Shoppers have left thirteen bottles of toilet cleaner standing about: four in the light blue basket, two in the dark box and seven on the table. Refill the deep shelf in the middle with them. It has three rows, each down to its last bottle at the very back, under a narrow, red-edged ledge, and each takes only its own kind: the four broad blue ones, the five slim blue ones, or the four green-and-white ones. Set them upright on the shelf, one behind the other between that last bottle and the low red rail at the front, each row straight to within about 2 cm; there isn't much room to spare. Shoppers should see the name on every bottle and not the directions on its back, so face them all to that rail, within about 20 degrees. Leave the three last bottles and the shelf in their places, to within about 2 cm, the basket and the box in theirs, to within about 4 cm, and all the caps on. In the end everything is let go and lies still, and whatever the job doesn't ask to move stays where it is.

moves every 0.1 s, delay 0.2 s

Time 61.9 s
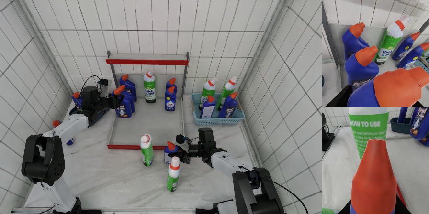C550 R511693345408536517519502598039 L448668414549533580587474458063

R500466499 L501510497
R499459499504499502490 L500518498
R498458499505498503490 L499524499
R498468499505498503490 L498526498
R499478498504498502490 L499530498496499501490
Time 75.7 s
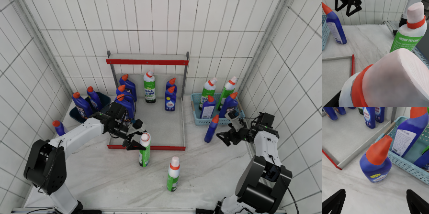C550 R578685369448561559577504563091 L487675347588541477478493403066

R500489506506497500500 L504463498505503490490
R500489506506498500500 L504463499506503490490
R501489507506498501500 L504463499506503490490
R501489506506499500500 L504463499506503490490
R501492505504499500500 L504463499506503489490
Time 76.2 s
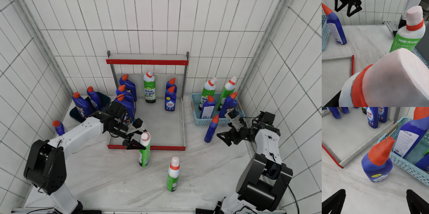C550 R578684369446561558575504566091 L487675347588542477478492403066

R501496503 L504467498506503490490
R501497503 L503475497503503491490
R501499502 L503485497500503493490
L503493498499503495490
L502498499499502497490
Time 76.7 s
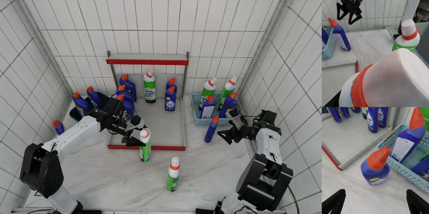C550 R578681371445558560575501567091 L488666347590538478477500403066

hold
L501502501
L501503501
L501503502
L501504502
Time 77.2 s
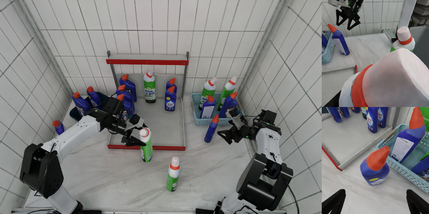C550 R578681371445558560575501567091 L488665346591535477475500403066

L501504502
L501504502
L500503501
L500502501
hold
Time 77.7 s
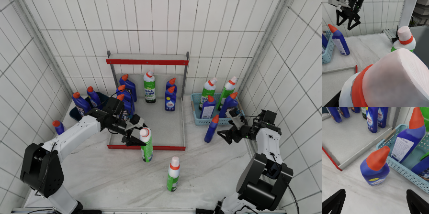C550 R578682371445558560575501567091 L489666346591535477475499403066

hold
R493509508500497500500 L499488503499494500490
R485517517500494500500 L499475505499488500490
R481521522500494500500 L499468509499481500490
R478520523501495500500 L497464511500476501490
R483515520502498499500 L496469517500472501490
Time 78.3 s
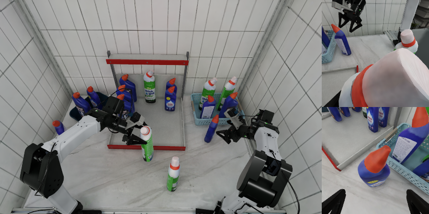C550 R575686374442559557571503570091 L489661348593533482481498402066

R486515517 L498477525499470502490
R488517513 L498486534499468502490
R489518510 L497489541501466502490
R493514506 L495490548503465501490
R496510502 L493488552505464501490
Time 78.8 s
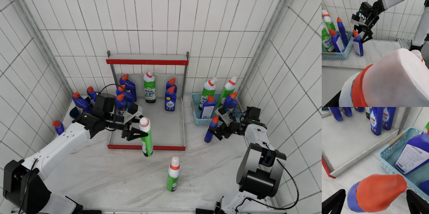C550 R569690381441557557569500572091 L489652353594534505508493401066

R498508500 L492486557507464500490
R498508498 L492486561509463500490
R498509497498500500494 L492487565510463499490
R497509497497500500494 L492488570510462499490
R497507497498500500494 L490484573511462498490
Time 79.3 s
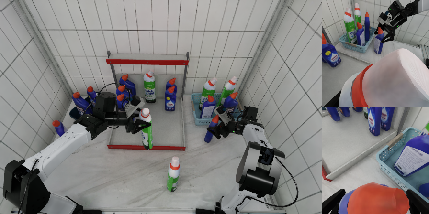C550 R569691383442557558570499572089 L489654366586539532538491408066

R498504498 L489477575513461498490
R499502499 L489469559515468497490
R500500500500500500460 L488466559516468496490
R501499500500500500460 L487466560516467496490
R500499500500500500460 L488466553516471495490
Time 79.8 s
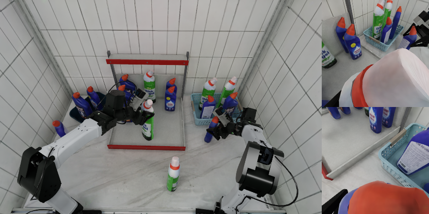C550 R568693382441558556570501572066 L489660383572544553562493422066

R500499500500500500460 L486467557516469496490
R500499500500500500460 L484467559515467496490
L485463552516471496490
L483464554516469496490
L481466555515466496490
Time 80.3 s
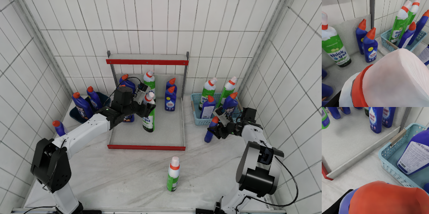C550 R568693382441558556570501572065 L490662398558545568578496437066

L483465548515470496490
R500488500 L480467550514468496490
R500477500 L477469551514465497490
R500477500 L478466546514469496490
R500465501 L477469547514467497490
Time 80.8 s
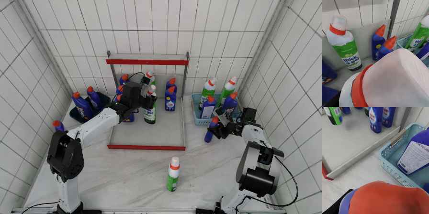C550 R568693381442560555570502571065 L491664412542544579589498454066

R499452504505498500490 L474472546513465497490
R498452505507498501490 L476469541514468498490
R498459505509498501490 L474476537514469498490
R496470502508498501490 L472483532512469499490
R496473501508498501490 L474479526512472498490
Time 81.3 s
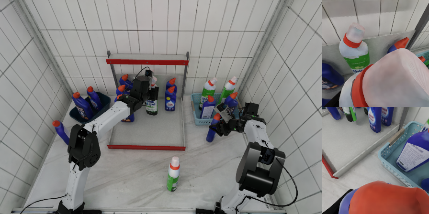C550 R569687382443563553571505570065 L491666426525543587596500472066

R496472503509498501490 L475474518513477498490
R497472504510498500490 L475468509512480498490
R497473504509498501490 L477462507514482498490
R497478504508498501490 L478460508514483498490
R497486504506498502490 L479459508514483498490
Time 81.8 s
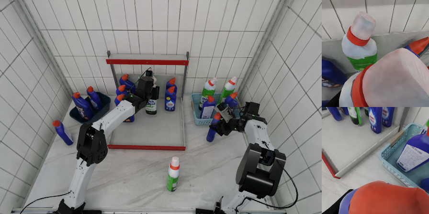C550 R569684381443562554571504570065 L490671431516544588598501481066

R498494503503498501490 L480460508514484498490
R499499502 L481463507513486498490
L482469506512487498490
R500502501 L483475505509489499490
R501502501 L485480503507491500490
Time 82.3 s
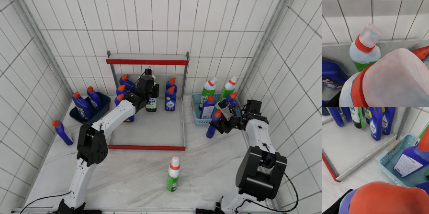C550 R568680382442559556570501571065 L489666433511538592599500488066

R501503501 L488484501505493501490
R501502501 L491498500503495501490
R501503501 L494509499502497500490
R500503501 L497516498
R500503500 L498522498
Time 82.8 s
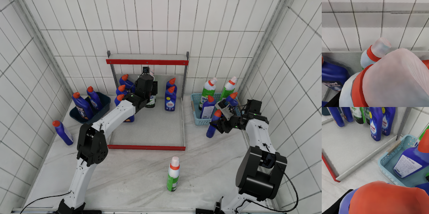C550 R568680382442559556570500572065 L485663434504532595600500496066

R500503500 L500522499
R500503500 L500519499
R500503500 L500515499
R500502500 L500515499
L500516498
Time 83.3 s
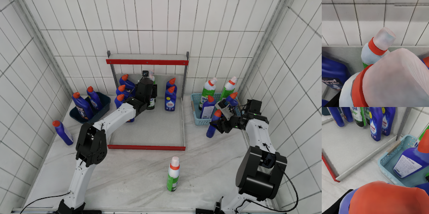C550 R568680382442559556570501572065 L485668434503531595600500497066

L500517498
L500517498
L500514498
L500512498
L500512498497501501490
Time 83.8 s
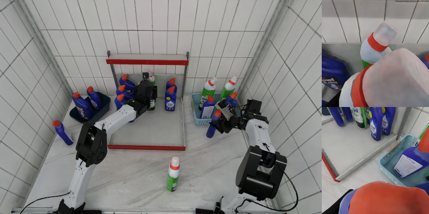C550 R568680382442559556570501572065 L485671434503530595600499497066

L500512498497501502490
L500513498497501502490
L500512498497501502490
L500510498498501501490
L500505499
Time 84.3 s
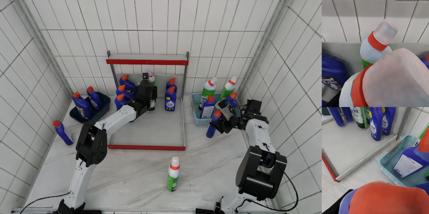C550 R568680382442559556570501572065 L485672434503531595600500497066

hold
hold
hold
L501500500499501500527
L501500500499501500527
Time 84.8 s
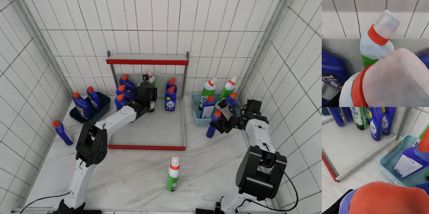C550 R568680382442559556570501572065 L485674434503532595600500497066

L501501500499501501523
L500522499494501504500
L501547500488501507500
L501558500485501509500
R490490501500506500490 L501557500486501509500
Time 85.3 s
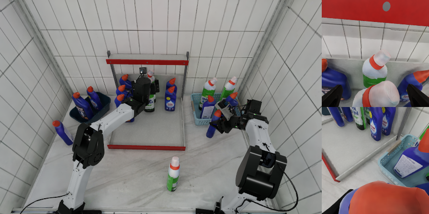C550 R568680382441559556570501572065 L485658434505519598600493497091

R480480501500511500490 L500552500487500508500
R481479500500511500490 L499538498490500506500
R478475500501516500490 L499517488494500504500
R478476504501522500490 L498500479497500502500
R483483505501522499490 L498489479
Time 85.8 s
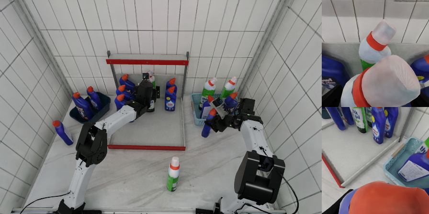C550 R560676382444559558573503568065 L485674434504532595600500496091

R480482509501523500490 L498468469504499498500
R484480515503526499490 L495451463508498495500
R490481516504526498490 L493448464509497495500
R489479518505526498490 L486453467510494494500
R493478521506527498490 L479463468509492494500
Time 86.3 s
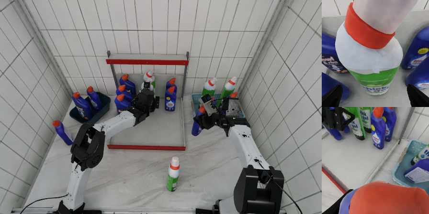C550 R545672383455562564584505553065 L484679421504540592600505493091

R493476524507529498490 L471476465507490495500
R500474524509524499490 L478475476508491494500
R501472530510524499490 L477472479509491494481
R499474534510525499490 L473472478509490494481
R494476537510527498490 L466477472508489494489
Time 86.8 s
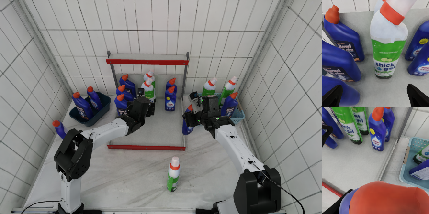C550 R535671385469565569593506537065 L477678410498539592600505500083

R496477529510522499490 L474474480509491494500
R499478529510523500490 L472474482509491494500
R502478532510525499490 L468476482509490494500
R499478538510528499490 L460481478507489495500
R501480530510523499490 L470478485508491495500
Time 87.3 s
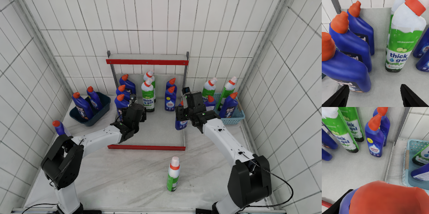C550 R528670393483566573598504519065 L467680400492539592600505507072

R502484528509523499490 L466477488508491495500
R505487529509525498490 L461480488508490496500
R502488536509527498490 L453484483507489496500
R505486528509523498490 L463481489508491496500
R507490526509523498490 L464480490508491496500
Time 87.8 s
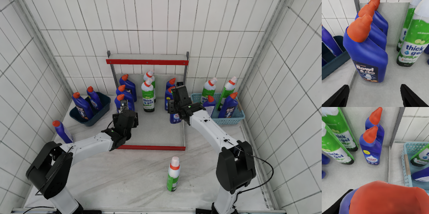C550 R520671403497565576600503502065 L454682392485539591599505514072

R510492527508525497490 L462482489508491496500
R507495534509527496490 L454485485507490497500
R509493526509523496490 L464483489507492497500
R513497518508520496490 L466483490507493497500
R517499514507519496490 L464485490507493497500
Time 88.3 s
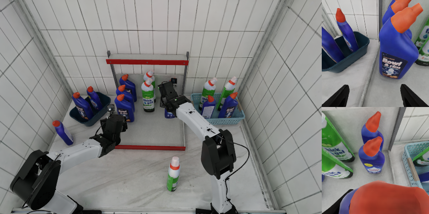C550 R514676414510565576599503485065 L440682387477538590597504523072

R516499519509520496490 L456489486506492498500
R515495517509517496490 L467486491506494498500
R516491511509514495490 L470485491506496498500
R517484506508512495490 L468487490506496498500
R517479506510511495490 L459490486506495499500
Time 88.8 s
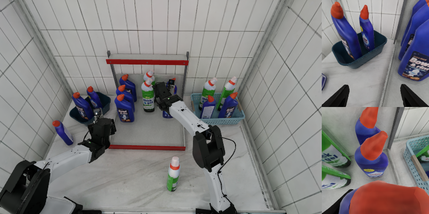C550 R513683417517566573597502475065 L427683383470537588595503531072

R517479507510510495490 L470488490506496499500
R516481507509510495490 L472487492506497499500
R515481507509509495490 L469488491506497499500
R513483506508508496490 L459490487505495500500
R511487505506506496490 L471489491505496500500
